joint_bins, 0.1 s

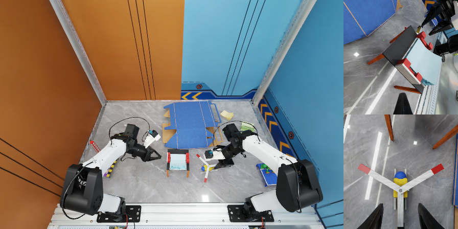R joints 15 83 54 -57 -29 -84, 214 -161 83, -7 48 -87, 98 18 2, 52. L joints -11 81 50 -46 53 23, 227 123 126, -3 -81 -58, -65 -42 63, 0. Camera -135 49 875, 65 1 -76, 0 -100 -1

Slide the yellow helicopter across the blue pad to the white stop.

128 128 128 128 128 128 139 128 128 128 128 128 128 0
